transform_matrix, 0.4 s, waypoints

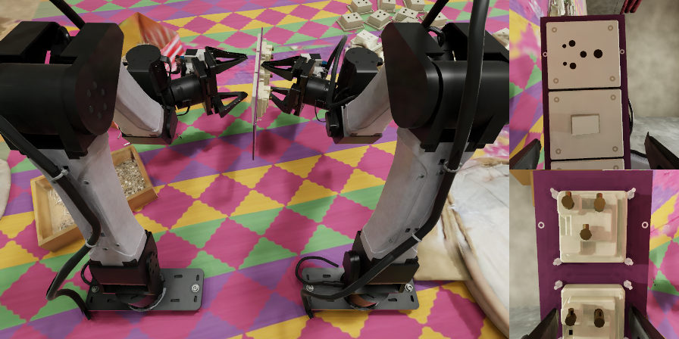R 394 -31 154, 40 91 -2, -7 1 -100, 57. L 384 24 162, 39 -92 -1, 3 0 100, 88. Camera -86 1 565, 52 -1 -85, 0 -100 1
right matrix: 0.912 -0.069 0.405 0.394 -0.405 0.010 0.914 -0.031 -0.067 -0.998 -0.019 0.154; gripper: 0.057
left matrix: 0.920 0.030 0.390 0.384 0.391 0.000 -0.921 0.024 -0.027 1.000 -0.012 0.162; gripper: 0.088

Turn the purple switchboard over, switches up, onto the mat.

right matrix: 0.923 -0.024 0.385 0.392 -0.385 0.003 0.923 -0.029 -0.024 -1.000 -0.006 0.164; gripper: 0.036
left matrix: 0.913 0.050 0.405 0.385 0.406 -0.009 -0.914 0.002 -0.042 0.999 -0.029 0.155; gripper: 0.087
